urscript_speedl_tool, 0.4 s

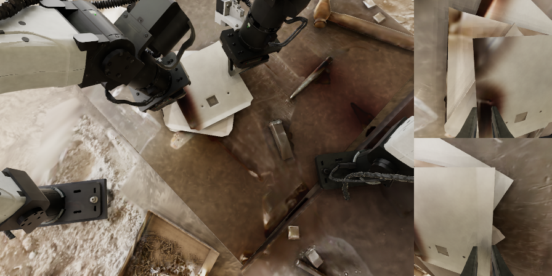R 55 471 250, -25 96 -15, 86 29 42, 16. L -70 472 194, 25 96 12, 86 -28 43, 17. Camera 516, -1 98 21, 100 1 0

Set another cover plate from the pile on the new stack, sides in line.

speedl(in_tool([0.068, -0.069, -0.017, 0.03, 0.14, 0.25]), a=5) # right
rq_move(213) # right
speedl(in_tool([0.089, -0.006, -0.061, -0.10, -0.10, 0.34]), a=5) # left
rq_move(212) # left
